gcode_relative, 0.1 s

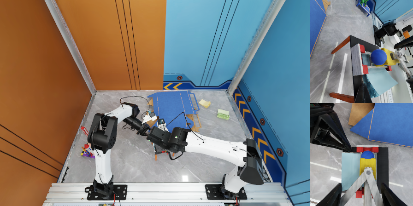R 203 16 167, 48 14 -87, 24 -97 -2, 64. L 268 69 117, -41 -81 -42, -72 0 70, 0. Camera -135 49 875, 65 1 -76, 0 -100 -1

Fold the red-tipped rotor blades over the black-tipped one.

T1 G91 G1 X-2.7 Y-0.8 Z0.0 A0.0 B0.0 C0.0 S64.1
